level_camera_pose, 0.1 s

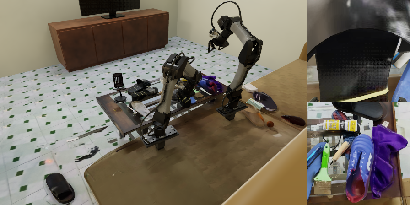R 422 509 1409, -25 87 43, 87 1 48, 93. L 199 791 1212, -20 91 35, 85 -1 52, 71. Camera 826, 0 56 83, 100 1 0
R605627602475587543587501548093 L550698553480591535585499552071

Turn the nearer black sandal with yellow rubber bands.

L548699553476590536584501554054
